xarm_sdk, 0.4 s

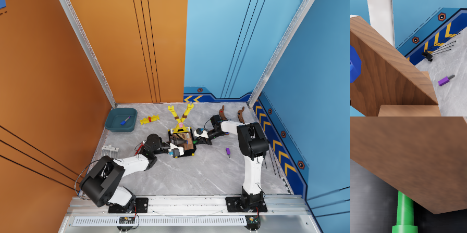R 359 -81 30, -11 81 -57, 99 13 0, 20. L 237 -10 215, 13 -99 0, -71 -9 -70, 33. Camera -129 51 876, 64 1 -76, 0 -100 -1
right.set_servo_cartesian([358.8, -81.1, 29.7, -179.6, -55.1, 97.1])
right.set_gripper_position(176)
left.set_servo_cartesian([236.5, -9.9, 215.2, -90.1, -45.7, -172.7])
left.set_gripper_position(294)

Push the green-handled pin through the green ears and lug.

right.set_servo_cartesian([358.7, -80.2, 29.7, -179.5, -55.1, 97.0])
right.set_gripper_position(308)
left.set_servo_cartesian([236.4, -9.7, 216.8, -89.4, -45.8, -173.2])
left.set_gripper_position(428)
